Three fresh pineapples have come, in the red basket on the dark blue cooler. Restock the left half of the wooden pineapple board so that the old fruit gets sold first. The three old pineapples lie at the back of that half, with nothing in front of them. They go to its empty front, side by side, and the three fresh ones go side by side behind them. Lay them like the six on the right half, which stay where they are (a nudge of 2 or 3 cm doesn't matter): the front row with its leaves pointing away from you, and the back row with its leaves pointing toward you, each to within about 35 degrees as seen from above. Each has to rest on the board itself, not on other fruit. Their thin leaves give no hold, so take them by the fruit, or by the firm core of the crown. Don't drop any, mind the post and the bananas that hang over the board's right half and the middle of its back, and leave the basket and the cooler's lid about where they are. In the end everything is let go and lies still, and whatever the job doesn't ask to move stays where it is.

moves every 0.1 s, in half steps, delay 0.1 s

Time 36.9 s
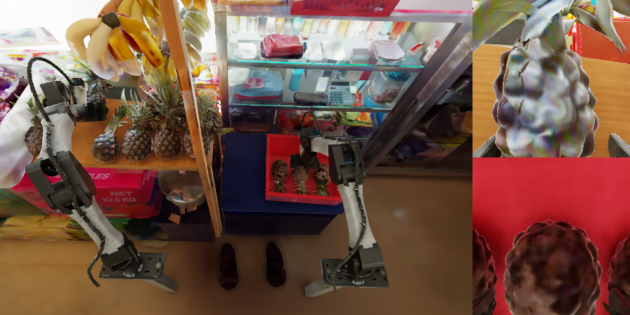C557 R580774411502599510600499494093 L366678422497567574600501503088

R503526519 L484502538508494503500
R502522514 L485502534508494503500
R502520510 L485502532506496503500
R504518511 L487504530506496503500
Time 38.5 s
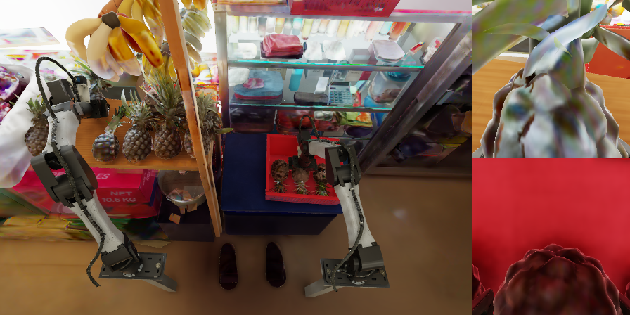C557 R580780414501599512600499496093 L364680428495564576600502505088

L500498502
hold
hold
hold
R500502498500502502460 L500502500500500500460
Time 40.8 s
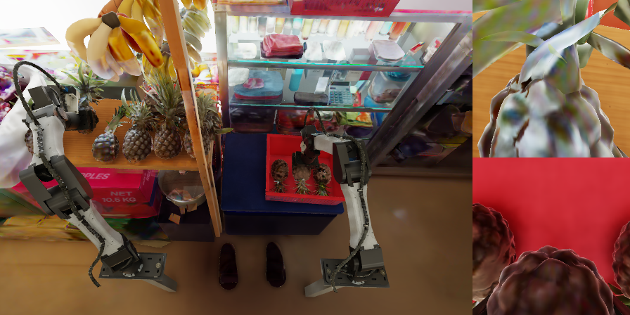C557 R577762408493599510599508490080 L361678406495575566600499509071

R464370541526506516490 L511392467531514511490
R454368523525506520490 L515406456529516508490
R445362514527508522490 L513418443527516508490
R436348509528510526490 L511424429527516508490
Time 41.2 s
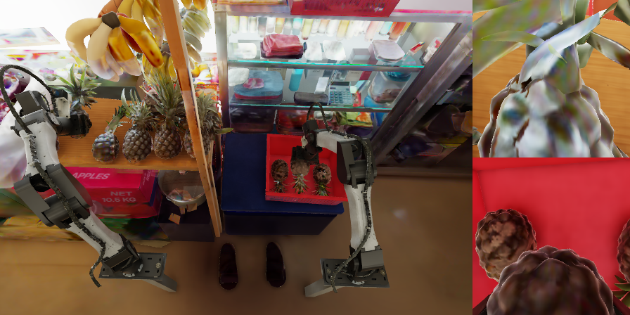C557 R574755409488598514598514488080 L360675399496574567600499508071

R444358524529508523490 L511420451529514510490
R454374540530506519490 L515414478530514513490
R453378531531508521490 L518434489530516513490
R446374510531510525490 L520456485531518511490
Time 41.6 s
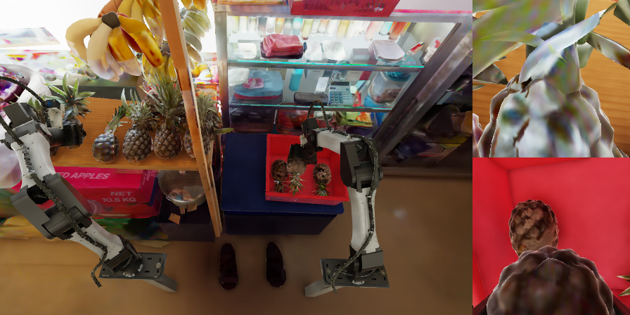C557 R568746407482596519596521484080 L358675390496574567600499508071

R432358496530510529490 L516472474531518509490
R437364513530506527490 L508452487533516511490
R446376534533504523490 L504440499530514513490
R447378529535508525490 L507454505527512512490
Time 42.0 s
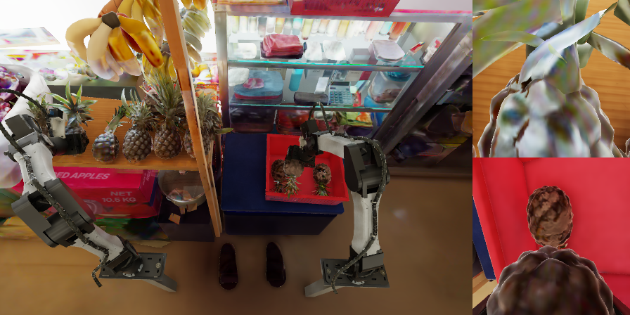C557 R562739401475594522594529481080 L360679385499572569600497505071

R443378506534510527490 L507468505525512512490
R429366487534512531490 L508482503525510512490
R432368506534506529490 L507482505521510509490
R445376530535504525490 L507482507517510507490
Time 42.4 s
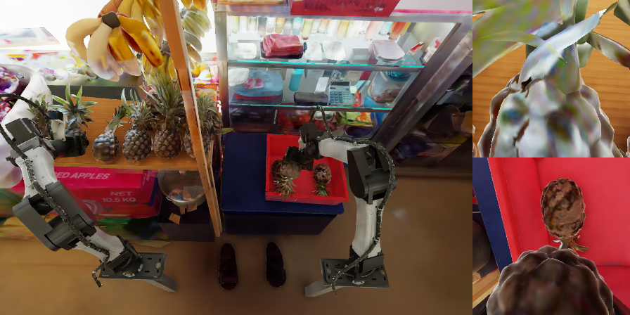C557 R557734394471592526591535477080 L360680384498568573600499504071

R447378529536508528490 L505486507513508506490
R440376507536510530490 L505490507513508506490
R431366488537512534490 L505494507511508506490
R433370504536508532490 L505494505510508503490
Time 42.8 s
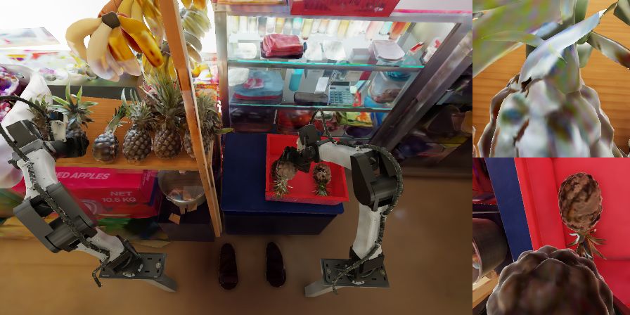C557 R552730390467589531587541474080 L360680385497567574600500503071

R445378528536506528490 L506494503510508503490
R448378527538508530490 L508494503510508503490
R443374506539510534490 L508494503508508503490
R431364486541512538490 L508494503508506503490
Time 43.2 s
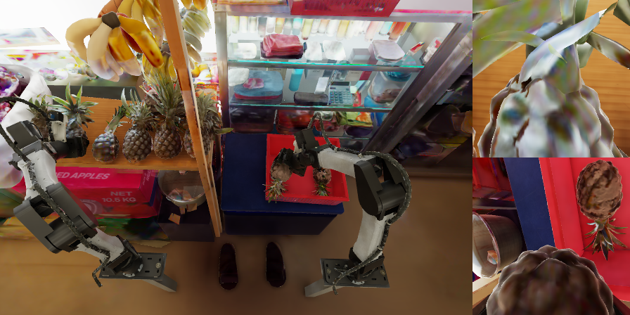C557 R547725386462585535583548473080 L360680385498566575600501503071

R435368502539508534490 L508494501506506503490
R447376529540506530490 L508494501506506501490
R448376527542510533490 L506494501504504501490
R443372506541512534490 L506494501
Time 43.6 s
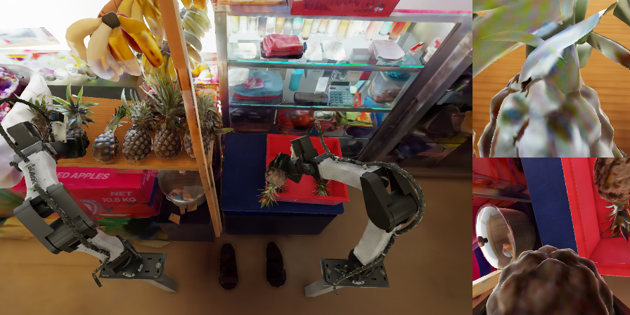C557 R541721380457581539579555473080 L360680385498565576600502501071

R431362486543514539490 L506494501
R435362502541508536490 L504494501
R449370527541508534490 L504494501
R450368525543512537490 L504494501
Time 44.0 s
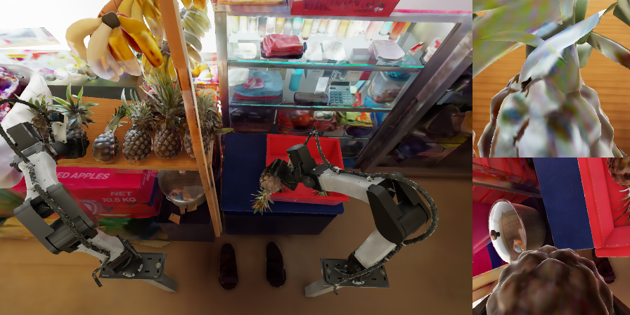C557 R534716372453577543574561473080 L360680385498565576600502501071

R443364504544514541490 L504494501
R428354483544514547490 L502494500
R434356498542510545490 L502494500
R451362527540510540490 L502494500
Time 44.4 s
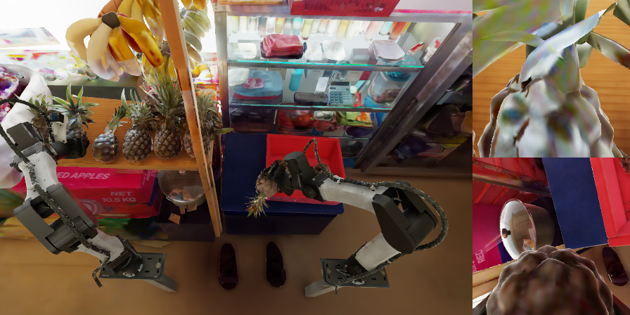C557 R530714366450573547570566473080 L360680385498565576600502501071

R466372541539510536490 L502494500
R458366526540514540490 L502494500
R439356501544514547490 L502494500
R441358503542510545490 L502494500
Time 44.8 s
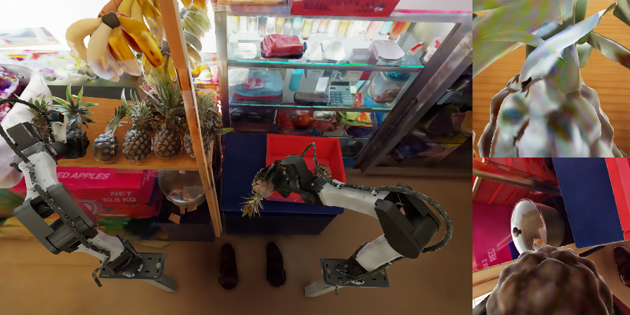C557 R527712364449569552566570473080 L360680385498564576600502501071

R449358517540508542490 L502496500
R468364538537510540490 L502496500
R460356524540514544490 L502496500
R459358520540512544490 L502496500
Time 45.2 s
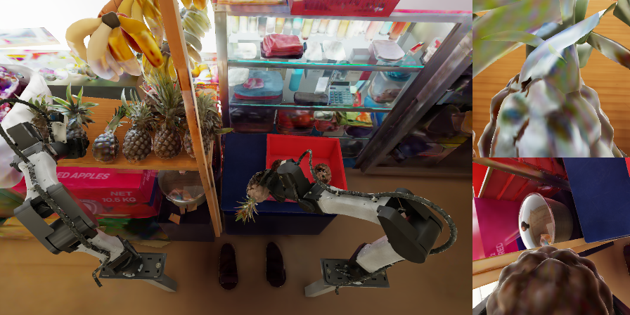C557 R523710360447565554563573474080 L360680385498564576600502501071

R462360523538510542490 L502496500
R464362527536506542490 L502496500
R451352515539510548490 L502496500502502500518
R452354513538510546490 L500496500502500500518
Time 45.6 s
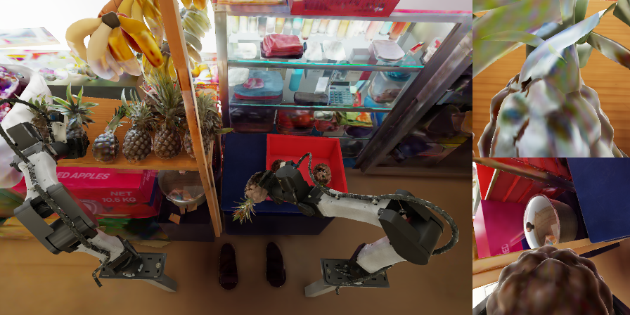C557 R521709359446562556560576475080 L360680385499564577600502500071

R455358516536508544490 L500496500502500500516
R468360528534508542490 L492510497496496501500
R457350516537512550490 L488524496490494501500
R457352516537512548490 L488526496490494499500
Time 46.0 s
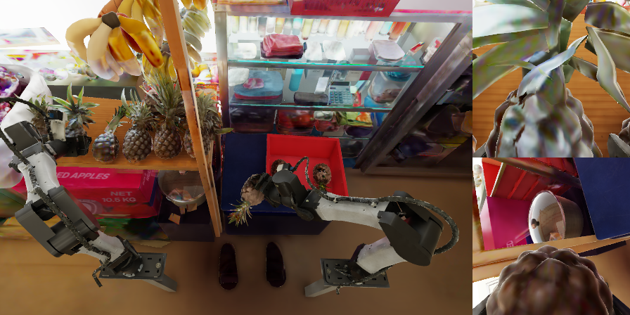C557 R518708356444560558558578475080 L362676386500560580600502498087

R459352518537510548490 L488526496490494499500
R468356526534508545490 L490524497490496499500
R457348514537512552490 L494520497492496499500
R458352512535512550490 L499510496
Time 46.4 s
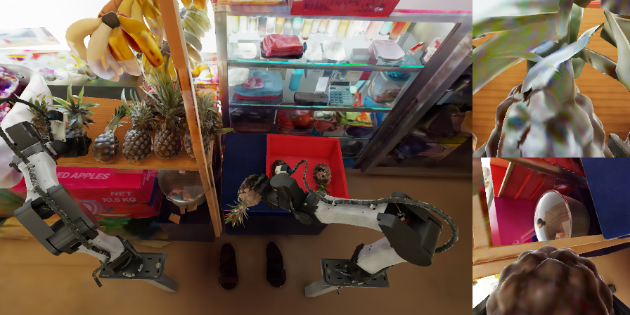C557 R515706354443556560555580477080 L360679386499563578600502500087

R460354512535510548490 L501502496
R470358522532510545490
R477362529532512545490
R456352512533512551490
